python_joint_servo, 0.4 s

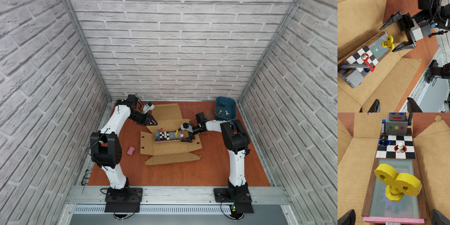R joints 18 125 75 -18 -60 -67, 369 -33 41, -9 88 -46, 99 11 2, 89. L joints -5 103 91 -69 47 13, 349 146 210, 4 -74 -67, -39 -63 67, 28. Camera -124 64 901, 63 -1 -78, 0 -100 1
right.servo_j([0.306, 2.184, 1.303, -0.313, -1.044, -1.176])
right.gripper.move(0.089)
left.servo_j([-0.085, 1.795, 1.597, -1.213, 0.818, 0.228])
left.gripper.move(0.028)

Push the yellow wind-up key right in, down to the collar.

right.servo_j([0.336, 2.208, 1.277, -0.197, -1.017, -1.092])
left.servo_j([-0.088, 1.807, 1.606, -1.202, 0.796, 0.215])
left.gripper.move(0.029)
